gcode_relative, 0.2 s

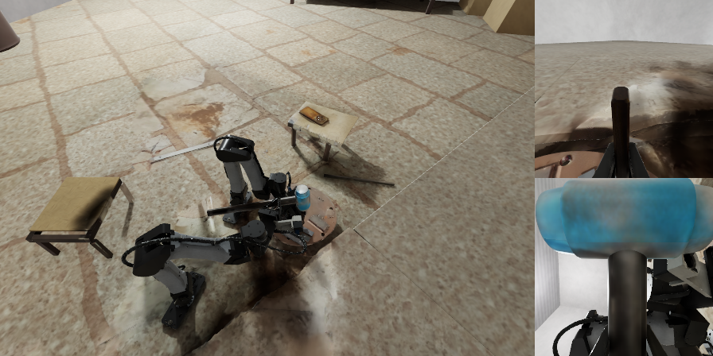R 242 111 309, 2 100 6, 14 6 -99, 26. L 326 153 166, 77 -64 0, -64 -77 1, 13. Camera 404 -410 1038, -24 62 -74, 93 36 0

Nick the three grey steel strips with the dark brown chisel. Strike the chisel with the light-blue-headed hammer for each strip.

T1 G91 G1 X7.4 Y4.0 Z-31.2 A-4.1 B8.5 C-0.5 S0.0
T2 G91 G1 X-0.1 Y-0.1 Z0.7 A0.0 B0.0 C0.0 S0.0
